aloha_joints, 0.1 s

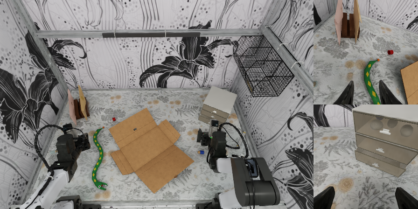R joints 0 86 18 43 5 1, 369 -322 83, 91 -8 -40, -8 -100 2, 92. L joints 5 59 20 8 1 -17, 321 332 125, 87 7 -49, 20 -95 23, 40. Camera -117 -38 910, 63 0 -78, -1 -100 0
[0.087, 1.031, 0.356, 0.146, 0.023, -0.293, 0.43, 0.000, 1.492, 0.314, 0.757, 0.090, 0.018, 1.00]

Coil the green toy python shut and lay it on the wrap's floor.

[0.109, 0.935, 0.442, -0.297, 0.124, -0.390, 0.43, 0.000, 1.492, 0.314, 0.757, 0.090, 0.018, 1.00]
